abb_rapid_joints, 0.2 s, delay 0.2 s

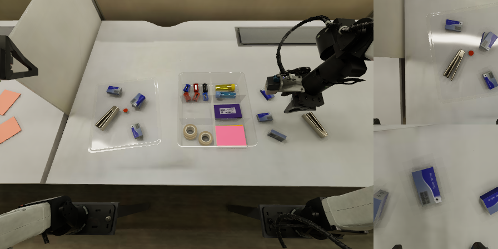R joints -4 102 77 -62 -9 -90, 336 -310 102, 6 15 -99, 100 -8 5, 58. L joints 12 78 97 -85 6 11, 273 352 309, 43 -1 -90, -1 -100 1, 94. Camera 51 1 548, 42 1 -91, 1 -100 -1
T_ROB_R: MoveAbsJ [-4.3,102.2,77.3,-62.4,-9.0,-89.9], vmax, fine, tool0;
T_ROB_R: g_MoveTo 58.0;
T_ROB_L: MoveAbsJ [11.8,77.7,97.0,-84.6,5.7,11.2], vmax, fine, tool0;
T_ROB_L: g_MoveTo 94.0;

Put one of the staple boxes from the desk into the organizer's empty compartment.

T_ROB_R: MoveAbsJ [-1.7,108.0,77.5,-61.6,-6.8,-100.8], vmax, fine, tool0;
T_ROB_R: g_MoveTo 58.1;
